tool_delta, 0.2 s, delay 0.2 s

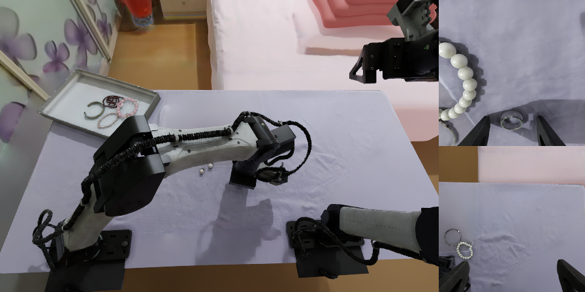R 334 309 331, -1 87 50, 100 -2 5, 94. L 82 604 203, -1 100 0, -21 -1 -98, 49. Camera 617, 2 89 45, 100 -3 0

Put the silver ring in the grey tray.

R500500500 L500500501500500500451
